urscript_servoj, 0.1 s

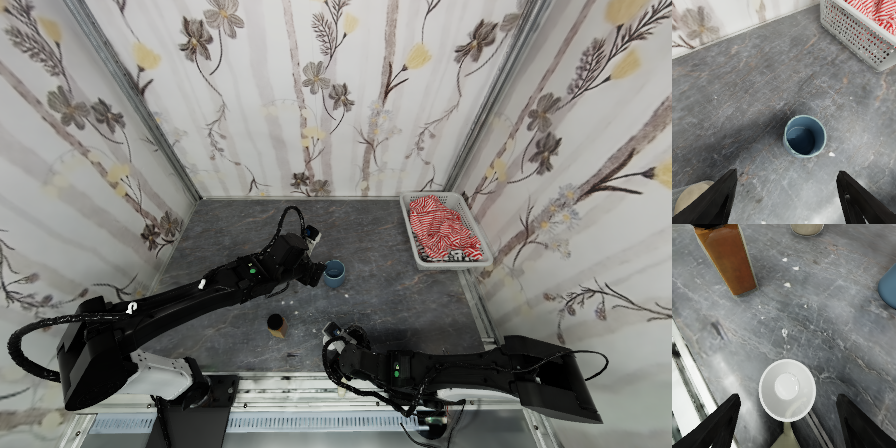R joints 80 61 11 4 21 21, 105 -65 46, 47 57 -68, 77 -64 0, 78. L joints -48 87 63 -20 -9 -13, 307 5 181, 59 -42 -69, -55 -83 3, 83. Camera -58 -59 804, 63 -1 -77, -1 -100 1
servoj([1.3901, 1.0651, 0.1998, 0.0628, 0.3712, 0.3587]) # right
rq_move(46) # right
servoj([-0.8326, 1.5221, 1.0995, -0.3517, -0.1582, -0.2219]) # left
rq_move(33) # left

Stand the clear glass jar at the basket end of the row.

servoj([1.3483, 1.1736, 0.1989, 0.2435, 0.3221, 0.3054]) # right
rq_move(45) # right
servoj([-0.9302, 1.3016, 1.0115, -0.6833, -0.4191, -0.6507]) # left
rq_move(36) # left
